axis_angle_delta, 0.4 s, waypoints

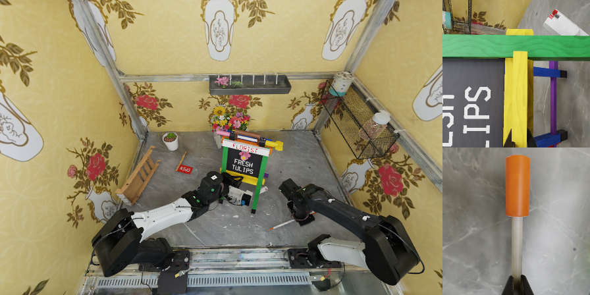R 155 -279 55, 7 -27 -96, -95 -31 2, 7. L 264 -12 209, 59 -74 -32, -37 11 -92, 10. Camera -140 64 889, 65 0 -76, -1 -100 -1

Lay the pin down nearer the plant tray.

right position: 0.1 0.0 0.3; rotation: 0.15 -0.98 0.12 0.6; gripper: 0.0
left position: -0.1 0.0 -0.6; rotation: 0.89 0.46 0.03 1.2; gripper: 0.0
